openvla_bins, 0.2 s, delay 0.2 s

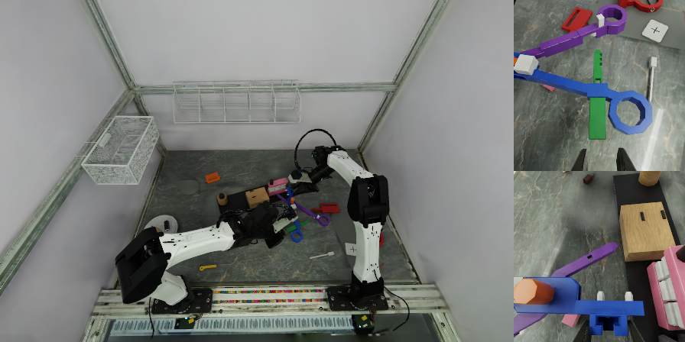R 163 86 902, -70 59 40, -27 -74 62, 26. L 97 220 764, 66 21 72, 41 70 -58, 23. Camera 871, 1 -64 -77

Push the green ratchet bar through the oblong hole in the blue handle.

128 128 128 128 128 128 39 128 129 128 128 128 128 63
